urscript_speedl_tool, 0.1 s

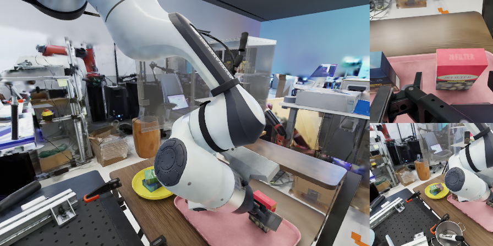R 194 362 372, 64 65 40, 53 1 -85, 86. Camera 427, 0 32 95, 100 0 0

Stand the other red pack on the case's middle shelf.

speedl(in_tool([-0.002, 0.000, 0.007, 0.04, 0.01, 0.00]), a=5)
rq_move(54)
